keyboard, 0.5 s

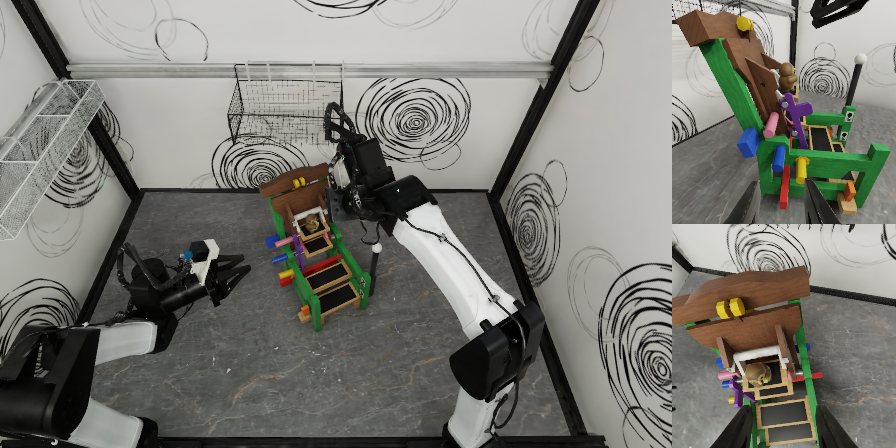R 13 584 544, -34 69 64, 93 15 33, 44. L -200 707 470, 83 5 56, 56 -1 -83, 33. Camera 897, 1 77 64, 100 -1 0

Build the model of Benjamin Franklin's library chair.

R> d58 f3 w39 k11 e13 j17
